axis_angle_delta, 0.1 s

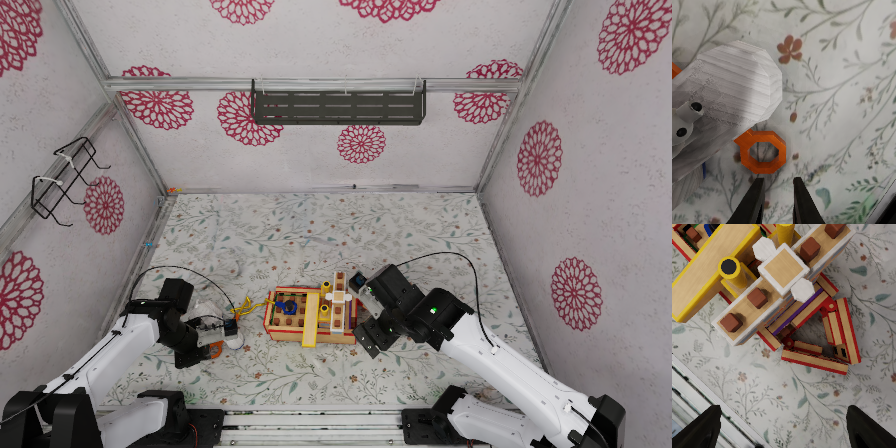R 172 -139 172, 32 30 -90, 69 -72 0, 91. L 157 269 40, 5 -17 -98, -95 -33 1, 21. Camera -130 -65 890, 63 1 -77, 0 -100 -1

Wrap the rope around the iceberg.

right position: 0.0 0.0 0.0; rotation: 0.53 -0.85 -0.08 0.1; gripper: 9.1
left position: 0.2 -0.4 -0.2; rotation: -0.56 -0.80 -0.20 1.8; gripper: 2.1
